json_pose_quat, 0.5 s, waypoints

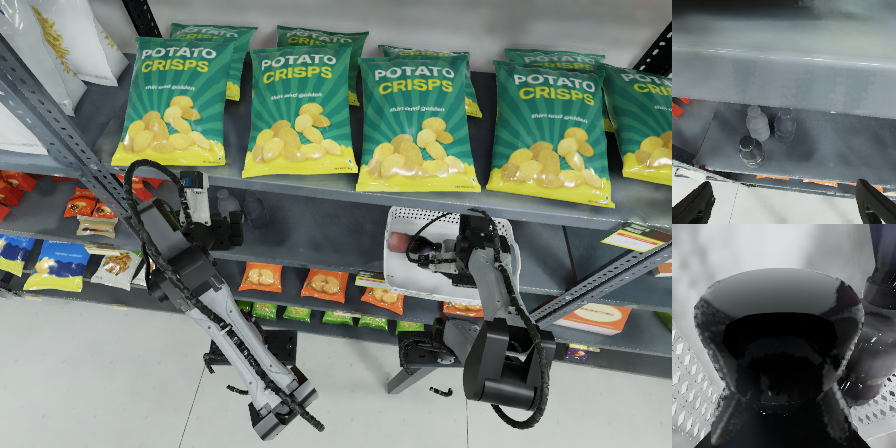R 177 -297 77, 18 -26 -95, 97 -14 22, 57. L 191 271 322, 84 -2 -55, -1 -100 2, 93. Camera -182 32 928, 50 0 -86, 1 -100 0
{"right": {"position": [0.177, -0.297, 0.077], "rotation": [0.158, 0.754, 0.637, -0.013], "gripper": 0.057}, "left": {"position": [0.191, 0.271, 0.322], "rotation": [0.012, 0.880, 0.001, 0.476], "gripper": 0.093}}

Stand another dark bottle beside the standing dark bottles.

{"right": {"position": [0.195, -0.153, 0.129], "rotation": [0.172, 0.777, 0.555, 0.240], "gripper": 0.035}, "left": {"rotation": [0.012, 0.879, 0.001, 0.476]}}
